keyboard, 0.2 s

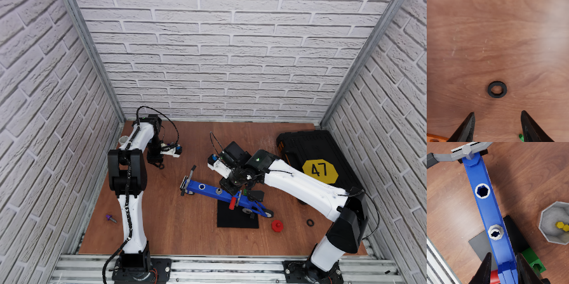R 60 717 372, -32 92 22, 60 1 80, 28. L -243 836 556, 0 100 -1, 8 -1 -100, 50. Camera 891, 1 78 63, 100 -2 0

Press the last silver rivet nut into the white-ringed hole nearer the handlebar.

R> d28 r32 w14 e12 j1 L> x1
